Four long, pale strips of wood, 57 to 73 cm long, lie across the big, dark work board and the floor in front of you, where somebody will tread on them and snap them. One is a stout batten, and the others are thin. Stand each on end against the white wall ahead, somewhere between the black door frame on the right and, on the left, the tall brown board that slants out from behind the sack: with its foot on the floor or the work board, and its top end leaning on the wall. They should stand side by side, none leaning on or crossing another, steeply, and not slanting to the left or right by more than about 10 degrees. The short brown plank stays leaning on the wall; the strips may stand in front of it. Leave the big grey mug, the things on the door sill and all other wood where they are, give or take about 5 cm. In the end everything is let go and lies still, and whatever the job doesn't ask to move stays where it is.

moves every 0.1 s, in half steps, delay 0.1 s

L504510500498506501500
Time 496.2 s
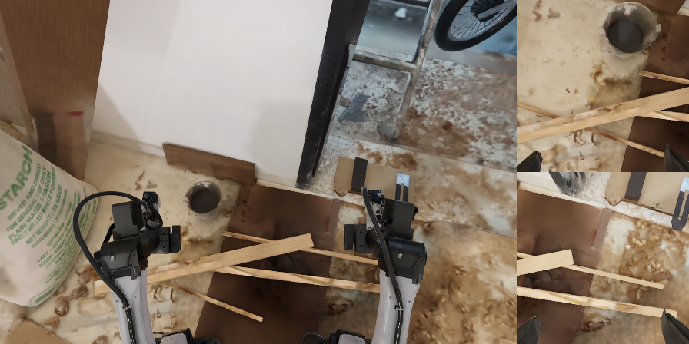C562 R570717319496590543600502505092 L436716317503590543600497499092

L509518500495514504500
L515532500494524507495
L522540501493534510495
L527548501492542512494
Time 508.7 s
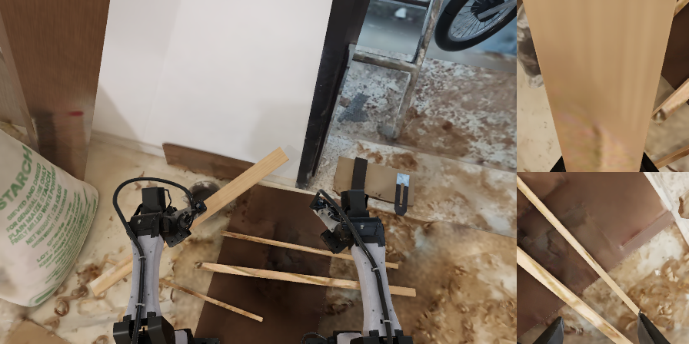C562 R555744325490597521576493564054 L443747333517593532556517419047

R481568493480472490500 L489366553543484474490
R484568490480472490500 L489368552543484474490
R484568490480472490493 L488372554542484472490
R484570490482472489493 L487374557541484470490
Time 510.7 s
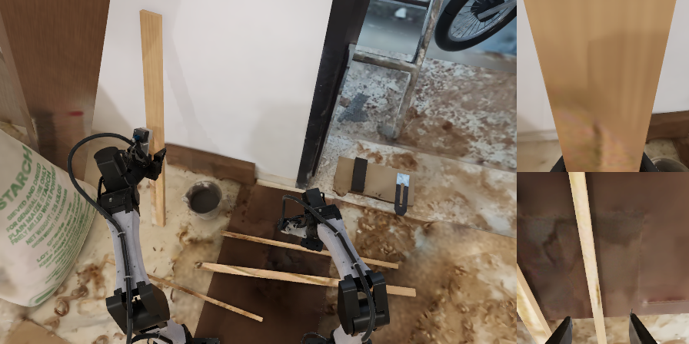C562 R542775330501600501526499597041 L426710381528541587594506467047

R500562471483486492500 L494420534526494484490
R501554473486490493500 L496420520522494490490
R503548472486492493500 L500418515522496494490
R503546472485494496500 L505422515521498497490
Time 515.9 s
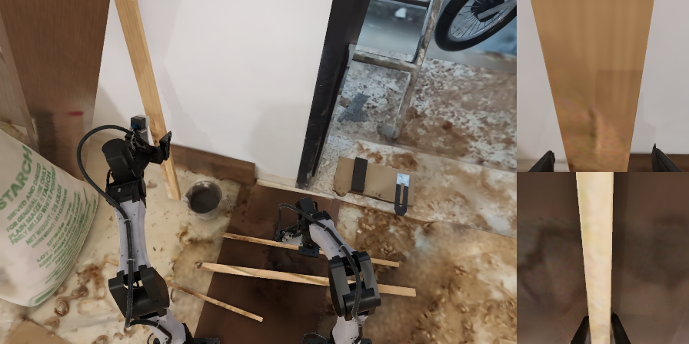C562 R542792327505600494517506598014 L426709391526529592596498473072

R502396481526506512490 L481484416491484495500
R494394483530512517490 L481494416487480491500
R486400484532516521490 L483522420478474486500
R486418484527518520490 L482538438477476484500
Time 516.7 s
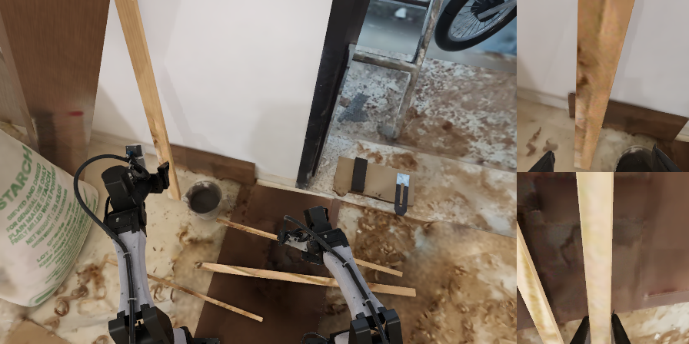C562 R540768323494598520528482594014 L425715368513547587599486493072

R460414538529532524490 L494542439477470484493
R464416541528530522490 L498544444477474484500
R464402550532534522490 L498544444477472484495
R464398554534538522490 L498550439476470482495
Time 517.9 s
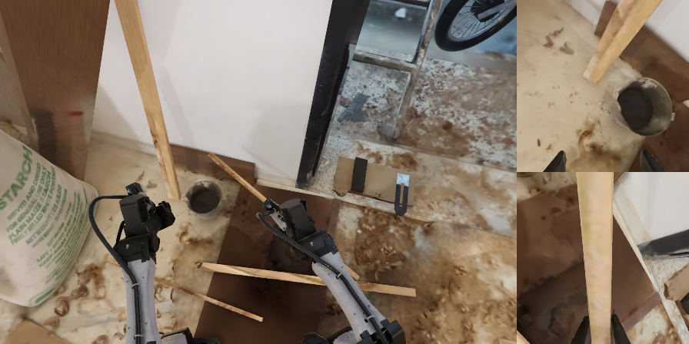C562 R522744339487582555566466567014 L427735340497575566590473535055

R475416547528538522490 L503554439475468485500
R477422541527534520490 L502550448478472486500
R478416543529536524490 L502550446478470486492
R477414546531538525490 L504554441475468485492
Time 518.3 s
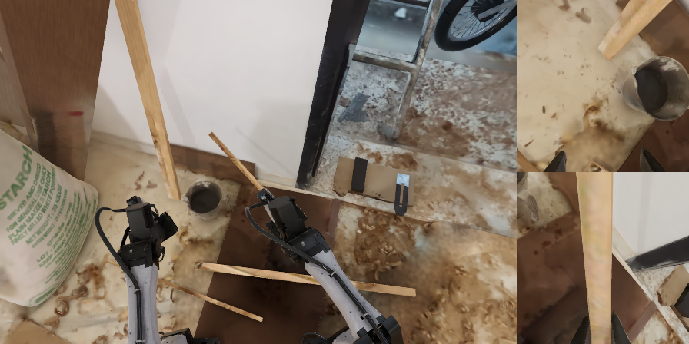C562 R517738344489575565576465554014 L428742332495583556583473549053

R479420541529534524490 L506550446479472488500
R481420540529534524490 L506550446479470488495
R481416544531538525490 L507556439476468487495
R482420542529534524490 L503550446477472489500
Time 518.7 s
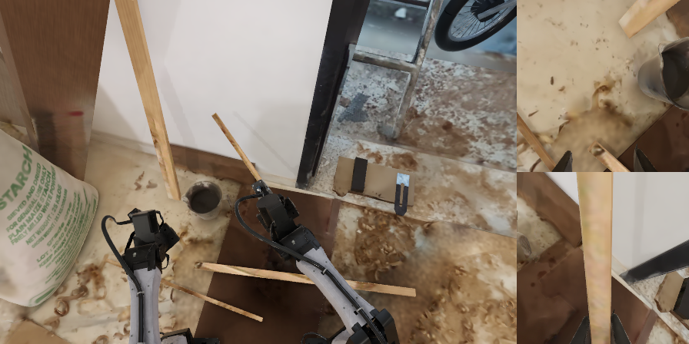C562 R511731350492566575585466539014 L430750324494589545575474561044

R482422542530534526490 L505552445476470487500
R481420544532538527490 L507556439474468488500
R485424538529534524490 L507552444477472489500
R485428540530534526490 L507552444475470489492
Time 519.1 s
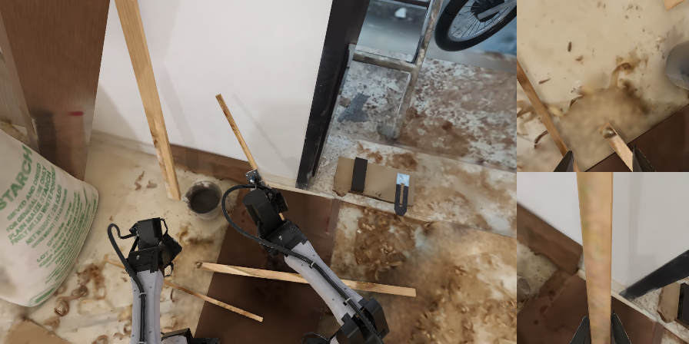C562 R505725356497557582592470524014 L431758315496595532565479573043

R485426544533538529490 L509556439474468488492
R487432539530534526490 L508550446475470489500
R487440539528534527490 L509552443475470489500
R488438545531536528490 L510556440473468488500
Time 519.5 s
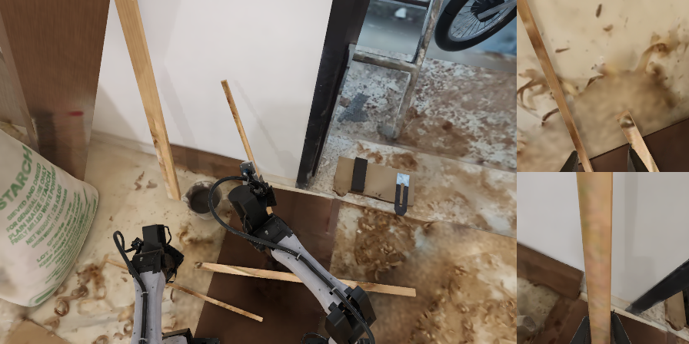C562 R500721362504547588597476508014 L433765307498598520555484582036

R492440539528532527490 L510554445474472488500
R496450535526530523490 L510554451477472489500
R500452533525528521490 L511554457478476490500
R500452533524526522490 L510556460478476490500
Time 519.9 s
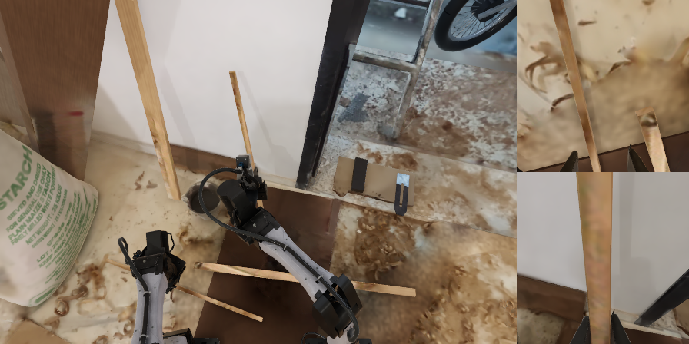C562 R497720369512538592599484494014 L435772300500600509545491589036

R501458526520522519490 L508548470482480491500
R504456518519518518490 L507536477488482492500
R506458517517516517490 L504532480490486493500
R506464517516512515490 L502532486491488495500
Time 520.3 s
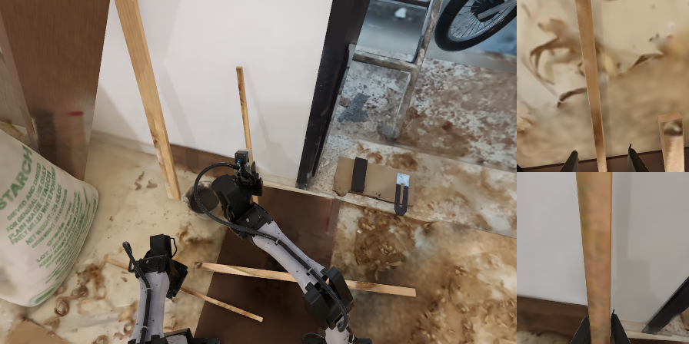C562 R496719373518534593598489485014 L436778296503600503539496592036

R505468520513512514490 L502532486491490495500
R507472521512510512490 L501530484491490495500
R510474522512510512490 L501530484491490495500
R510478522510510513490 L502530486491490495500
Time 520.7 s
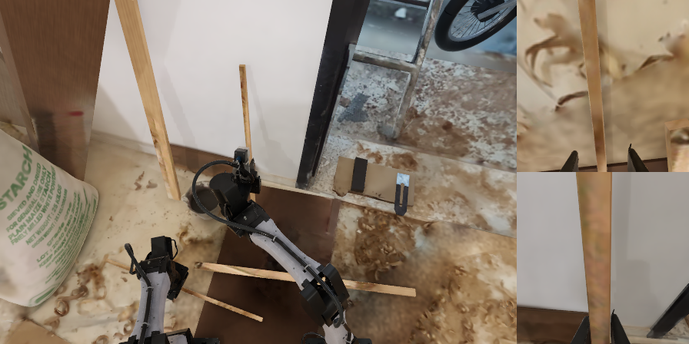C562 R495718375519531593598492482014 L436781295503600502538497592036

R509480520510508511490 L502526486491490495500
R508480518508508512490 L502520486491490495500
R509480514508506512490 L501516488494490496500
R510480513507506510490 L501514488494492496500
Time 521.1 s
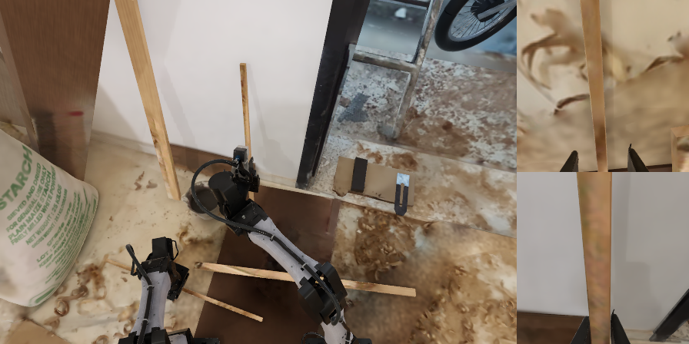C562 R494718376520529593598493481014 L436783295504600501537497593036

R512480512507506510490 L501512488494492496500
R510480511507506510490 L499512489494492496500
R511480510507506510490 L499512489494492496500
R510482507505504506490 L500510491494494496500
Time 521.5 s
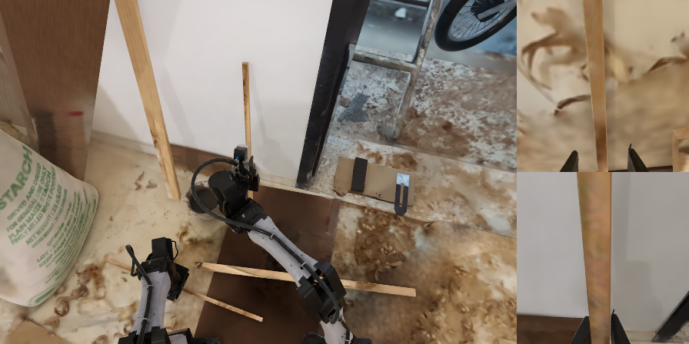C562 R494718377521529593598495480014 L436784295504600501536498593036

R508482503 L502506495497496497500
R504486500
R504490498
R501494497
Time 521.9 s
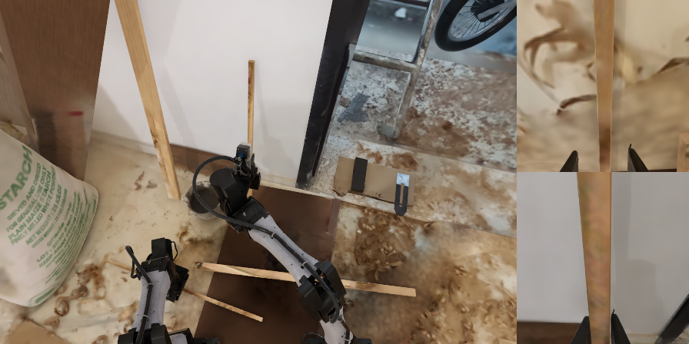C562 R495717378521528594598498479014 L436785294505600499534499594036

R504496498
R501496497
R501496497
R501496497
R501496497
R501496497
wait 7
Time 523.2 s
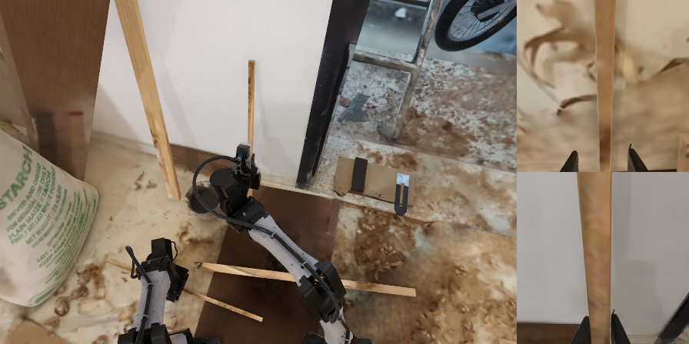C562 R495717378522528594598498478014 L436785294506600499534499594036

hold
R500500500 L499508503
R501500502 L500518504
R501504502 L500528504
R502506504498500501490 L502532504498498501500
R503508505 L503530501
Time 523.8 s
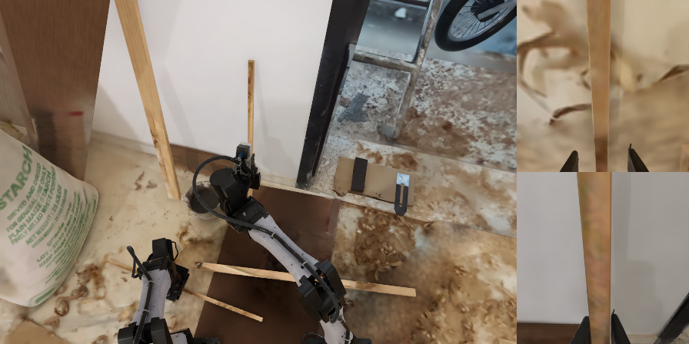C562 R495717378522528594598498478014 L436788295505600499534499594036

R503510507 L502526499
R502510508 L502518499
R502512508 L502512499
R501512506499500503528 L502506499500500500465
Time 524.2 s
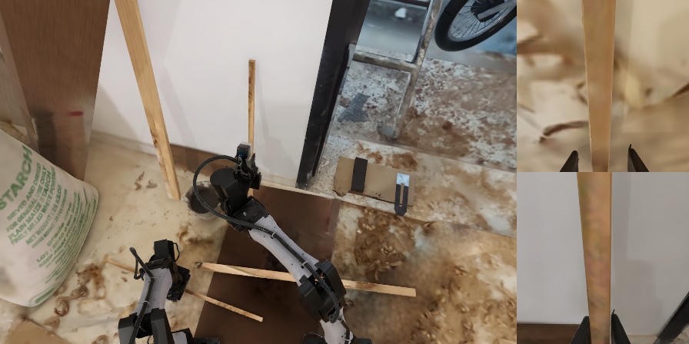C562 R496717379522528594598498478014 L436793295506600499533499595036

R499512507499500503528 L503502501500500500465
R499512507499500503519 L502500499500502500488
R499512507 L502500499500502500489
R498512505 L502500499500502500489
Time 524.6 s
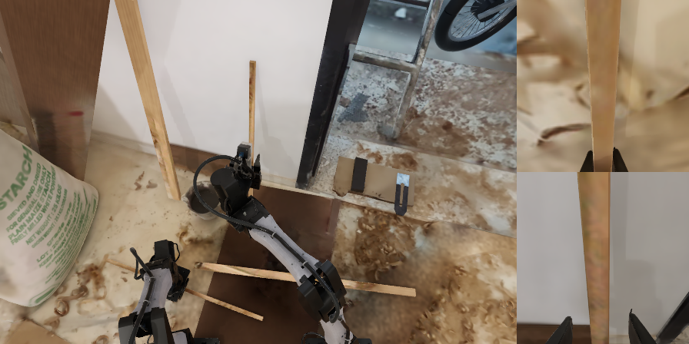C562 R496717379522528594597498478041 L436793295506600499533499595012

R495510504
R492508482496498502500 L499480503
R486504460496496500500 L498460505503504501490
R489508434489490494500 L490434527511510506490
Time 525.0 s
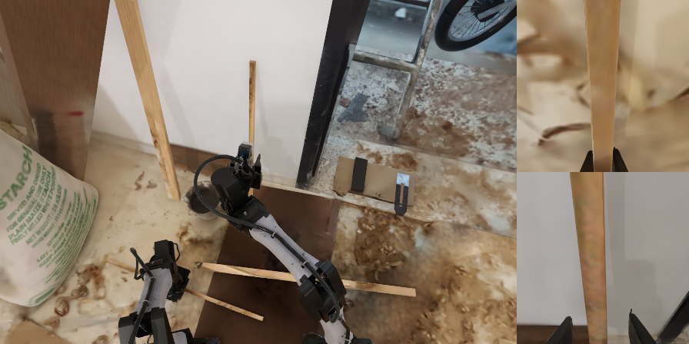C562 R496717379522528593597499477041 L436793294506600497533501594012

R494508410484484490500 L481414555522514510490
R496496409487482491500 L477414566527518510490
R503496421485478492500 L473418570528522513490
R507512430481474487500 L468420570529526515490
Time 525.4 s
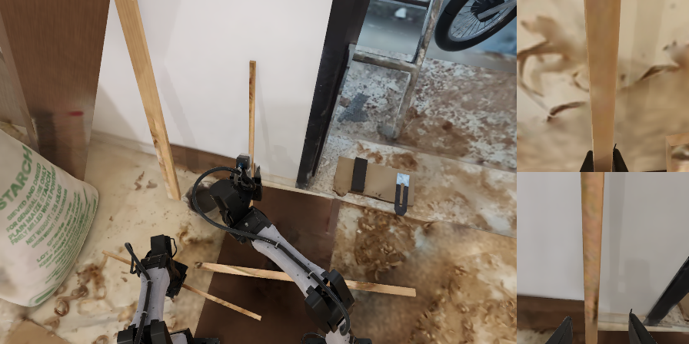C562 R496719368518534592598492483041 L435783298504600502537496593013

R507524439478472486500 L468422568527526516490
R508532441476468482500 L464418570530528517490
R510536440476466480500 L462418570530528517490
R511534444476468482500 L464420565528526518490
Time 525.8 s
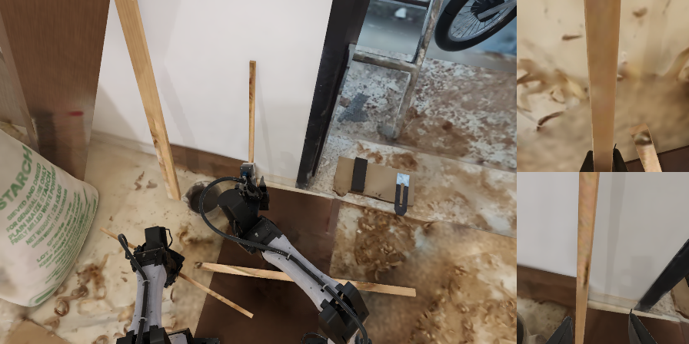C562 R499722360510543590599486496041 L432775307501599513548488587012

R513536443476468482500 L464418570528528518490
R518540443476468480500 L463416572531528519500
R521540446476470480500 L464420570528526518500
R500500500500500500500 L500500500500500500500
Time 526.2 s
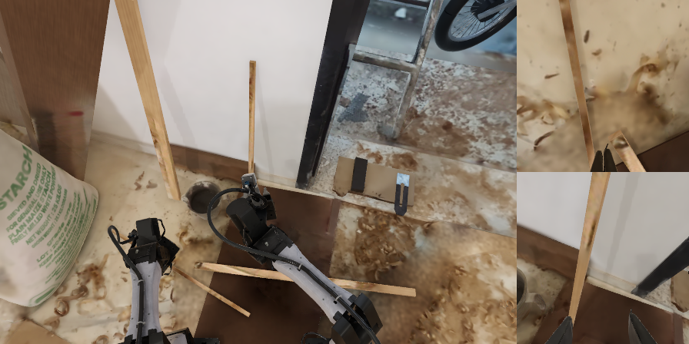C562 R501727353501553585597479512041 L428765316497597526560481578000

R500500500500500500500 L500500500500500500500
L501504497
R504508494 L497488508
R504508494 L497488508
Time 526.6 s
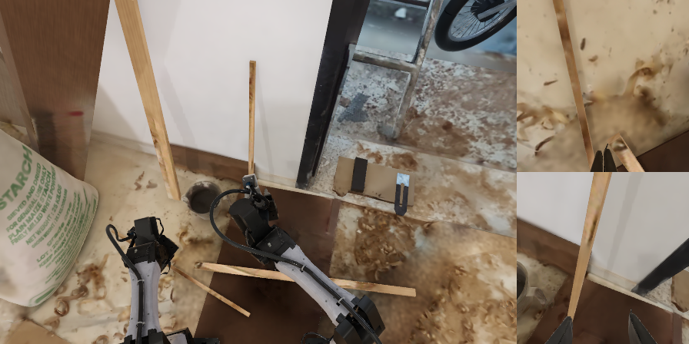C562 R501727353500554584597479513041 L427766316497597526561481577000

R509516487492494493500 L499490507503500501514
R514524478489490490500 L500492504500500500507
R523536463482480484500 L499494503
R532546450476472480500 L501496502497498499500
R536550439472466478500 L502498499495496498506
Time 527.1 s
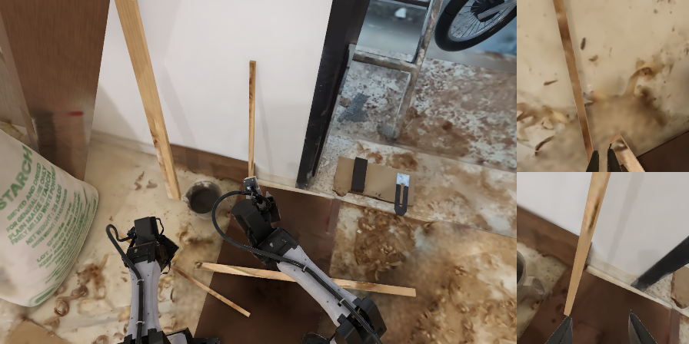C562 R503730350499559581595477519041 L427766316497597525561482577005

R534552436470462479500 L503500497495496498506
R532560432469458477500 L502498499495494498507
R532564430467456476500 L501498497493494499500
R531566428467454476500 L503502497492494497505
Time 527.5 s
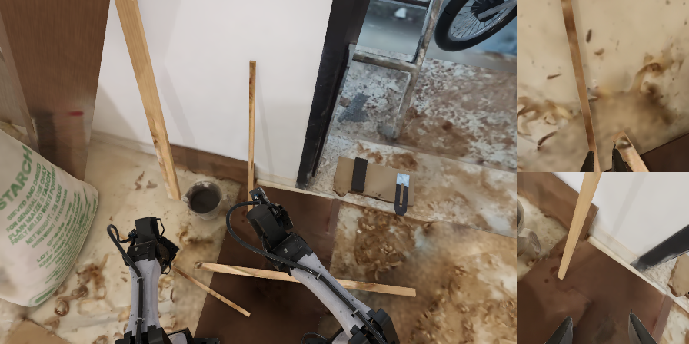C562 R510738342494571570589472537041 L428768314498598520559484579013

R531564428468454478500 L504500498493494499500
R531564428468452478500 L504500498493494499506
R530564427468452478500 L504500498490494498505
R530564427468452478500 L504502498490492498506
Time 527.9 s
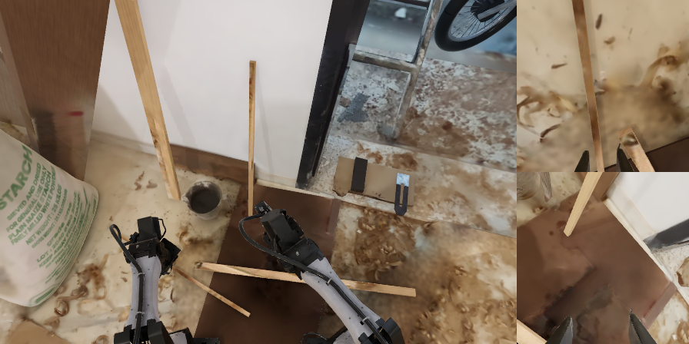C562 R516747333491583555576470557041 L429770312500599514556489582020

R532566426466452478500 L503504501490492498500
R534566425467452480505 L503506503493492499505
R534564425467452482505 L503508503491492500500
R533564423467452482500 L503510503491494500506
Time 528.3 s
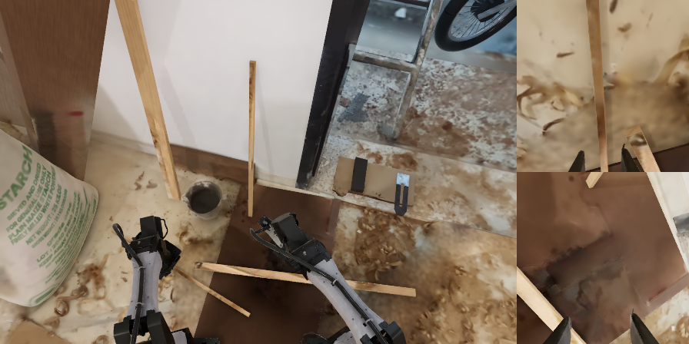C562 R523756324492592538561474575044 L430774310502600506553494584026

R534566425467452482500 L501514502491494500500
R534568425467452482500 L499518503494494501506
R536568426467452482500 L498520505496496500500
R536570426465452481500 L498524505
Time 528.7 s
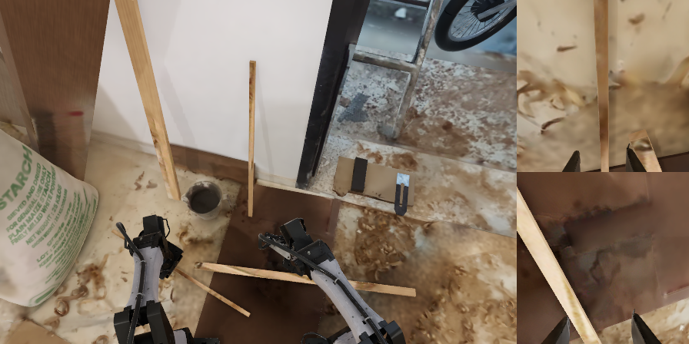C562 R529765315495598521543483589045 L430777309504600501551497586034

R535572429465452481500 L500526500
R525558444472462487500 L500518496
R521558451473468490500 L502514495
R518556454476474491500 L501512497
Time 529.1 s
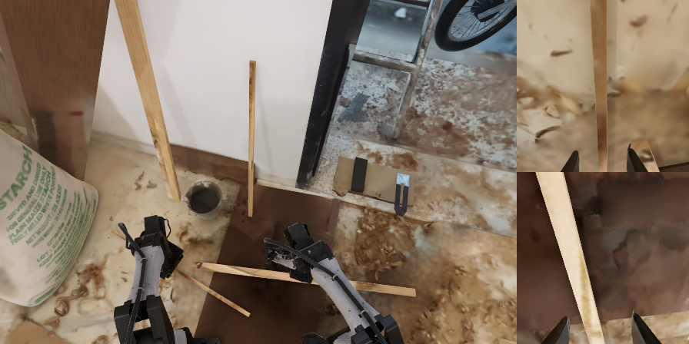C562 R533773308501600509525491597045 L430780310504600501551498586034

R519560451476476491500 L501514497
R517554457479478492500 L501514497
R513538465483484497500 L501510497
R509536472486488498500 L501508497
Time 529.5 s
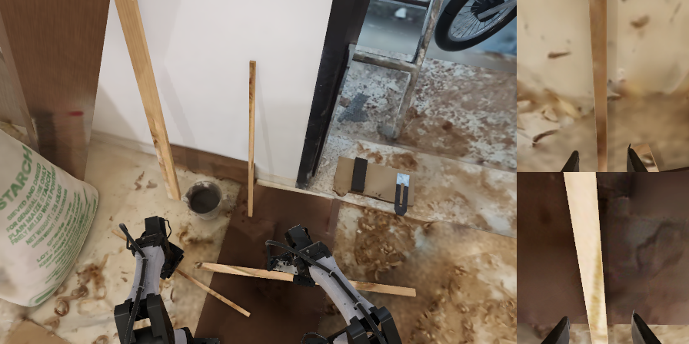C562 R536779304505600501516498599045 L430782310504600501551498586034

R506534475488490499500 L501508497
R505538473488490499500 L499508498
R506536471488492499500 L501508497
R506536471488492499500 L501508497
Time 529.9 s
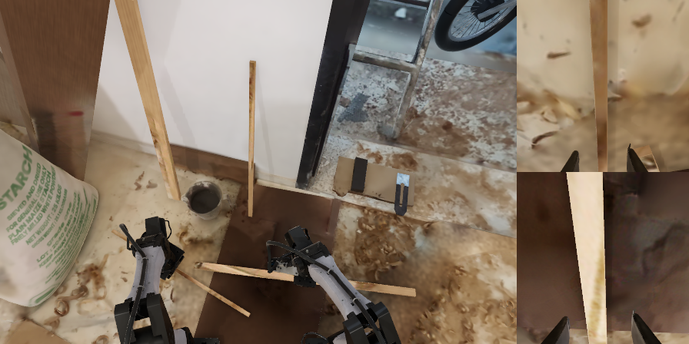C562 R536782304505600500513499599045 L430782310504600501551498586034

R506534471488494497500 L501508497
R507532472488494499500 L499508498
R507526472488494499500 L499506498
R507520472488494499500 L501506497
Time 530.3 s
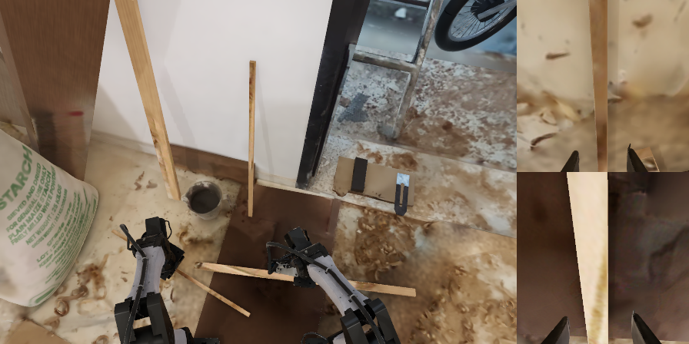C562 R536785304506600499512500599045 L430783310504600501551498586034

R505518473490494498500 L501504497
R505518473491494500500 L501504497
R505518473491494500500
R505516473491494500500
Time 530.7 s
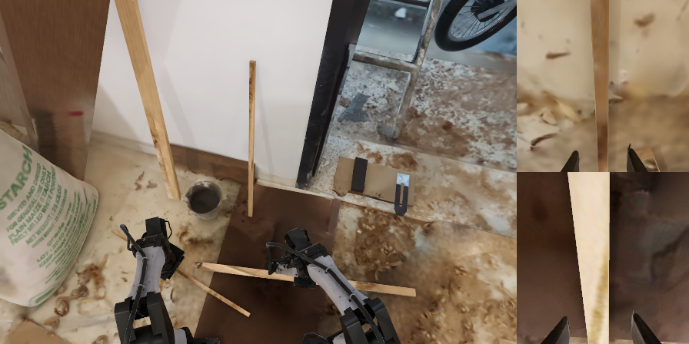C562 R537785303506600499512501599045 L430783309504600500550498586034

R502510481493496499500
R499506489
R498504492
R499504494
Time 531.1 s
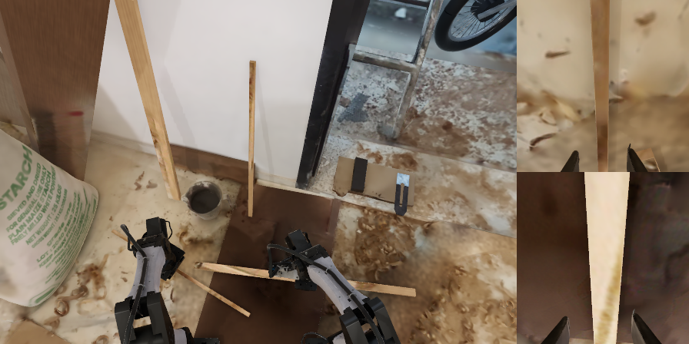C562 R537787301506600496510503599045 L431783309504600500550498587034

R500502496
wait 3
R499508503498500501500 L500510500498498501500
R499516507 L503520501
R498524510499500503500 L504534498495498498500
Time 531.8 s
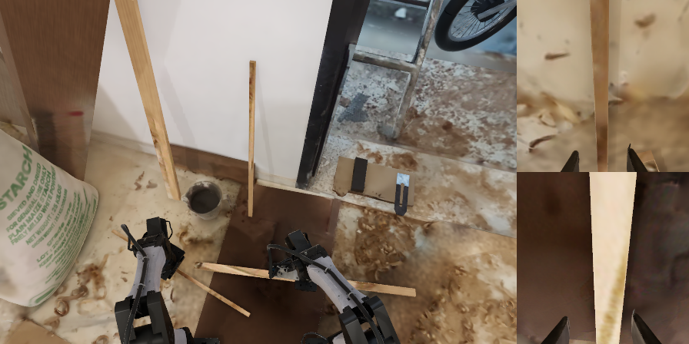C562 R537788301507600495510505599045 L430784310503600500550498587034

R498528514 L505538497495498498500
R500526509 L504536498
R503522505 L503530497
R502514504 L501520497
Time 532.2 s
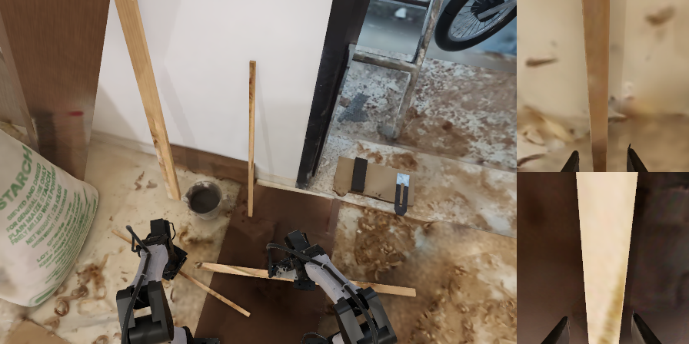C562 R537792302506600494509505599045 L431791310503600498549500587034

R502510504 L501514497
R502508504501502502460 L502506499499498498466
R502508504501502502460 L502502499500498500466
R503506497498502501477 L500500500502498499488
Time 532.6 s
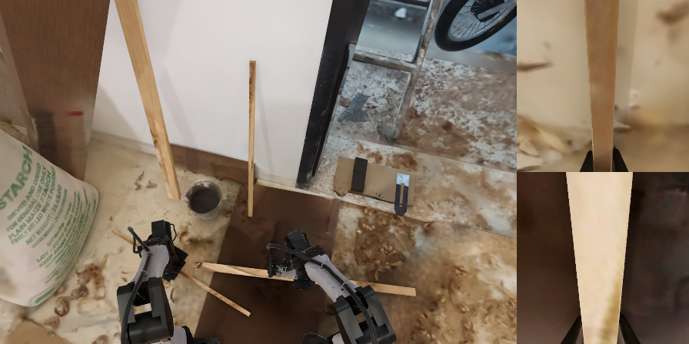C562 R536793303505600496509504599024 L431793309504600498549500587012

R503506497498502501477 L501500502502500499489
R503506497498502501477 L500500500500500500489
R510486498
R516466497500504500490
R535446504507508501490
R547428520520512504490
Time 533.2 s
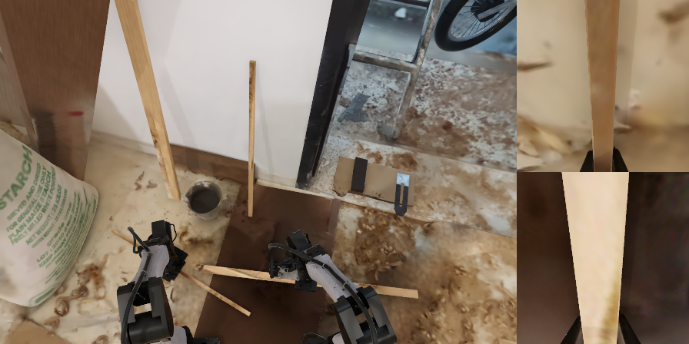C562 R538792300506599491511508599024 L431793309503600498549500587012

R549424530527514505490
R562418533533518505490 L498478501502500499490
R574412536537524505490 L495458503504502500490
R562404544543528507490 L480422514514508502490
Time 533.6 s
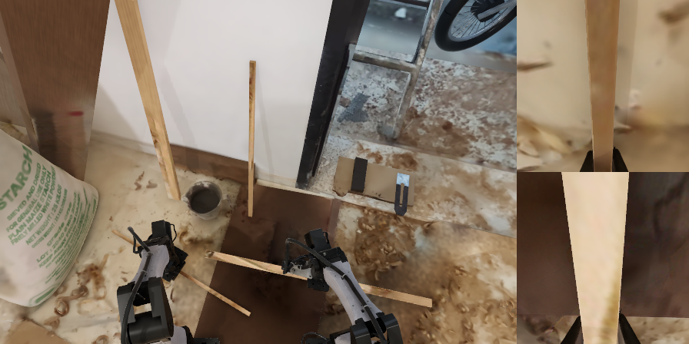C562 R548782302502600501522499598024 L431793309504600497549501587012

R542400547542528509490 L464390532527516505490
R510392555541528512490 L446374560542524509490
R490382564545532517490 L441376572549532510490
R471378566545536521490 L449386575545536512490
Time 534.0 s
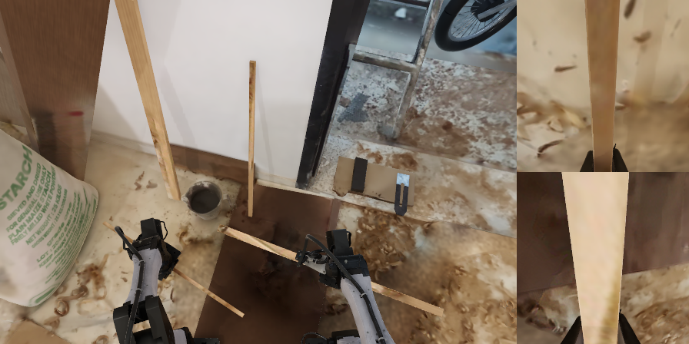C562 R554770307500598518536483592024 L426780311501600507553494584012

R460376567544538524490 L458390577543540511490
R452374567543538526490 L468392588543542513490
R450372567546540527490 L473390594545542517490
R455370569546544527490 L476386601548540518490
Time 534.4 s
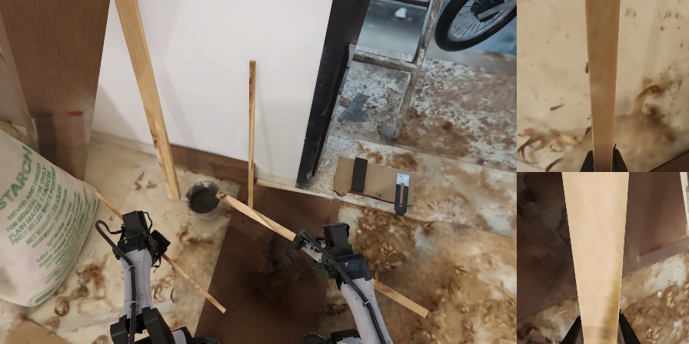C562 R548756316494594535551473582024 L420767322498597525567483573012

R460368567546546527490 L479386602546540518490
R467368566546546527490 L479388602546540518490
R470372564546546527490 L481396601543538517490
R473376565544546528490 L481404597541538516490
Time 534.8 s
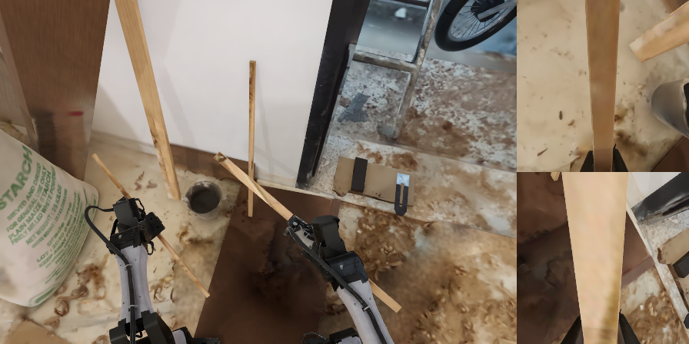C562 R539741325490584553567466566024 L416753337495588548580475554012

R475380565542548529490 L480406595539538517490
R473378565542548529490 L480402595542540518490
R473376565543548531490 L480400595542540518490
R473376565543548531490 L482402594542540518490
